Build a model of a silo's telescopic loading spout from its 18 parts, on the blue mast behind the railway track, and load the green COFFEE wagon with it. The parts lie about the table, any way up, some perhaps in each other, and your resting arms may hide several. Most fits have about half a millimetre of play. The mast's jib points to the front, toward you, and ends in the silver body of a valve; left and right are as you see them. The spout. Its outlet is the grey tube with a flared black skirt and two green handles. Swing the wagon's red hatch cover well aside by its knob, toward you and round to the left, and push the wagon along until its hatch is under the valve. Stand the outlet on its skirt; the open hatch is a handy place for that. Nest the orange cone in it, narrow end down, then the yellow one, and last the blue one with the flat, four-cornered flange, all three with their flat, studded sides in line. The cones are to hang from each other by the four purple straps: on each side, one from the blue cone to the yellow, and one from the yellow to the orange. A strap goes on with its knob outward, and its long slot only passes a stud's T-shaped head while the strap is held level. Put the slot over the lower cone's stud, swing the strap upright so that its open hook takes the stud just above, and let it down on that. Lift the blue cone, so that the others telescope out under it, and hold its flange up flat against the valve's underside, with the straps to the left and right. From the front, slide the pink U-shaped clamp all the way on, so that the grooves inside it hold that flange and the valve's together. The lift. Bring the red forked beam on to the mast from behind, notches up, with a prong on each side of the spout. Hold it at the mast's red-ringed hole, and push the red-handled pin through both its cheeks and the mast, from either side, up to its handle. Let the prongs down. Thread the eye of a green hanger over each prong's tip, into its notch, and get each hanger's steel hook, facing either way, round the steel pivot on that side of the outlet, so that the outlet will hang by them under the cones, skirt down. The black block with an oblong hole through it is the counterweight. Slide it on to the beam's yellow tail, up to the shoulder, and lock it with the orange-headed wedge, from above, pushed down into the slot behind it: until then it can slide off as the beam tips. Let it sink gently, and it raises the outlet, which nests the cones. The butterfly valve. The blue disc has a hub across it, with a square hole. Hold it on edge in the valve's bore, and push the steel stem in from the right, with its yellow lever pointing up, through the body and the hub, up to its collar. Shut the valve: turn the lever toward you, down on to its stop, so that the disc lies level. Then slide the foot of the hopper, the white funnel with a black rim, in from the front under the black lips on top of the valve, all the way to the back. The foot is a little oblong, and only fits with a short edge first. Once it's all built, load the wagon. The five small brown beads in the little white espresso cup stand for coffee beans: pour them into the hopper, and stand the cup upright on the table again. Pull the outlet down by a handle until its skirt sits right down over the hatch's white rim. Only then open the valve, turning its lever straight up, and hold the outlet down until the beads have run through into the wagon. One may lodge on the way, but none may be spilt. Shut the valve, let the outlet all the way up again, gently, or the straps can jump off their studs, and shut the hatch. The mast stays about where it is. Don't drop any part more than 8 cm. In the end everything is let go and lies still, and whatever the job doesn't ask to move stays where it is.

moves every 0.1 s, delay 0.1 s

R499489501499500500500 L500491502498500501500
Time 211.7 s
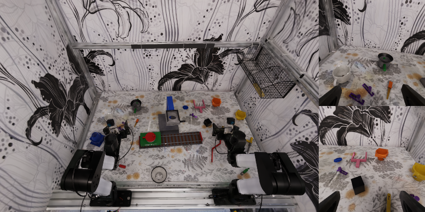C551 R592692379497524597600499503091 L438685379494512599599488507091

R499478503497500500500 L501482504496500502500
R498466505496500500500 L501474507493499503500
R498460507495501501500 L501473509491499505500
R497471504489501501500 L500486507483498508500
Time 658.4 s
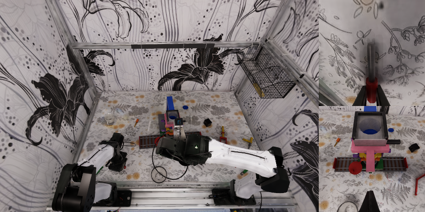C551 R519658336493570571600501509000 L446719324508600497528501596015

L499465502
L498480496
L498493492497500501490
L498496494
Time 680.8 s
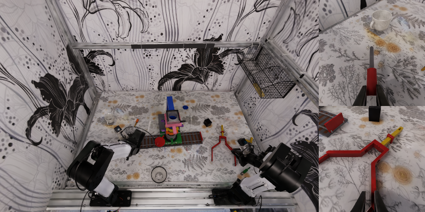C551 R609718348457561567584499554015 L439709364444557560573499568014

R502504499
R501503498
R501503498
R501503498
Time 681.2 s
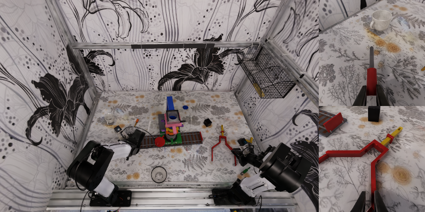C551 R609718348458561567584499554015 L439709364444557560573499568014

R501503498
R501503498
R501503498
R501503498
R501503498
R501503498
R501503498498500499484
R501503498498500499484
R498503496497500501495
R498503496
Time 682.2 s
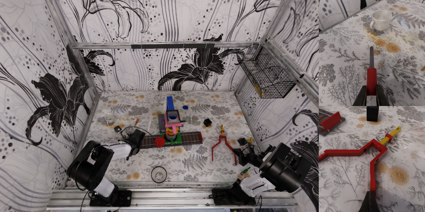C551 R610718349459561568584497554000 L439709364444557560573499568014

R498503496
R498503496
R498494496
R498486496
R497472496
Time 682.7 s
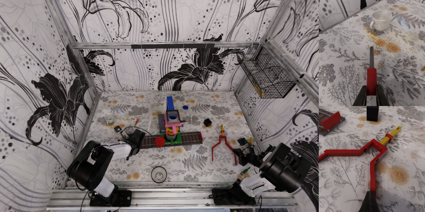C551 R610718348460562567584497553000 L439709364444557560573499568014

R497458499
R497460505505499503500
R497466510508498503500
R495476509509498504500
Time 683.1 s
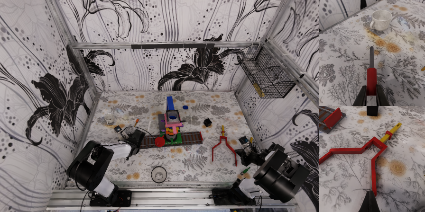C551 R611713345463570561585500552000 L439709364444557560573499568014

R496478511510498504500
R498477514511498503500
R499476515512498502500
R499477515512498502500
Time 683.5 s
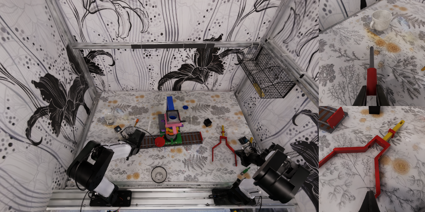C551 R610713344462570560586502552000 L439709364444557560573499568014

R497480513511498503500
R495485510509498504500
R495490507507498504500
R497492505505498503500
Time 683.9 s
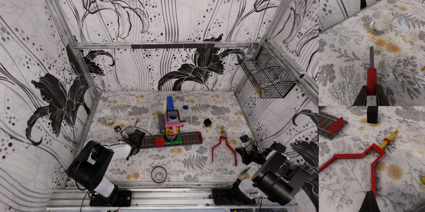C551 R610709346461566564585499552000 L439709364444557560573499568014

R499495504504499501500
R500498502
hold
R500502499
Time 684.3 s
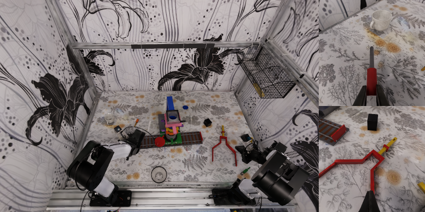C551 R610707348459563567585498553000 L439709364444557560573499568014

R499503498
R499503498
R499503498
R499503498
R499503498
R499503497
R499503498
R499502498
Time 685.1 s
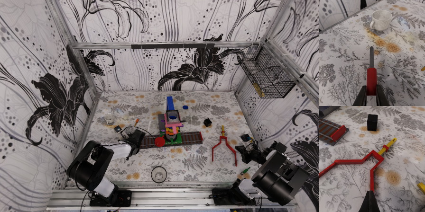C551 R610707348459562567585498553000 L439709364444557560573499568014

hold
hold
hold
R501500500499500500519
R501500500499500500519
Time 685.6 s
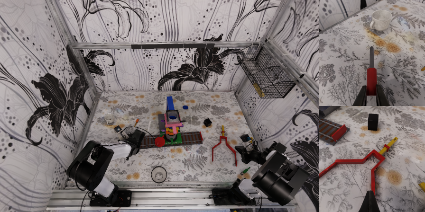C551 R609707348459562567585499553002 L439709364444557560573499568014

R501500500499500500514
hold
hold
hold
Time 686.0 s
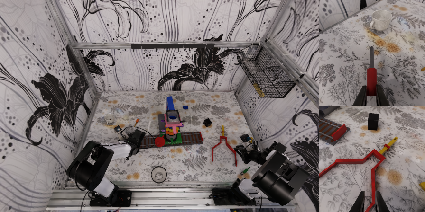C551 R609708347459563566585499553017 L439709364444557560573499568014

R505500495
R507501491
R509501489
R506500492
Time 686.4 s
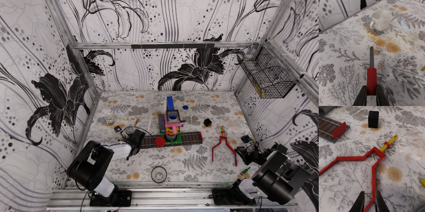C551 R611708345460564566585499553017 L439709364444557560573499568014

R504499493
R503498494
R504498493
R504498493
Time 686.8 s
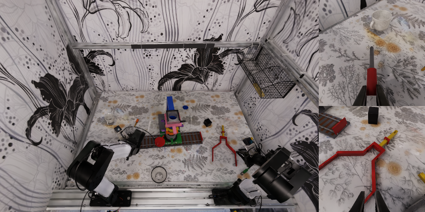C551 R612709343460564565585499553017 L439709364444557560573499568014

R504498493
R502498495
R501497498
R500497500
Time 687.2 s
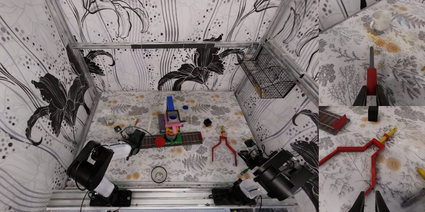C551 R614709340460565565585498553017 L439709364444557560573499568014

R500497501
R500497501
R500497501
R500497501
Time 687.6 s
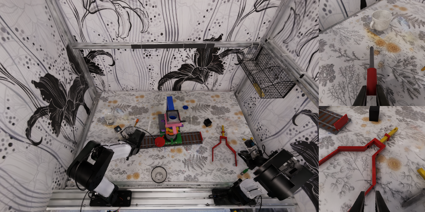C551 R614709340460565565584498554017 L439709364444557560573499568014

R500497501
R499498501
hold
hold
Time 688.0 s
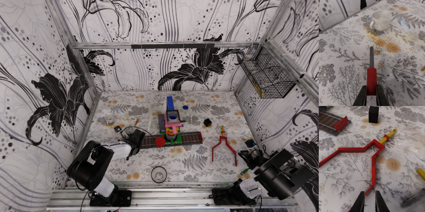C551 R614708340459563566584499554017 L439709364444557560573499568014

hold
hold
R501503501
R502506503
R503508504
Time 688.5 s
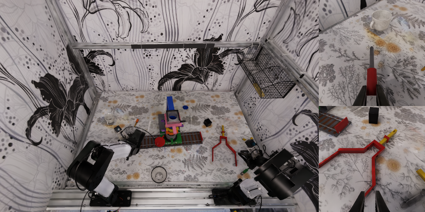C551 R614709341459563566584500554017 L439709364444557560573499568014

R504509505500499499500
R505509505
R504507505
R503504505501499498500
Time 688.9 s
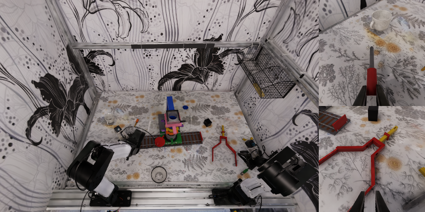C551 R614711341458563565584501554017 L439709364444557560573499568014

R503502504501499497500
R502501504
R501501503
R501501503
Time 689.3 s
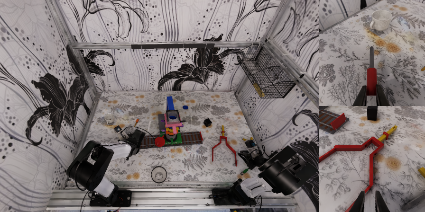C551 R615712342458563565584500554017 L439709364444557560573499568014

R501501502
hold
hold
hold
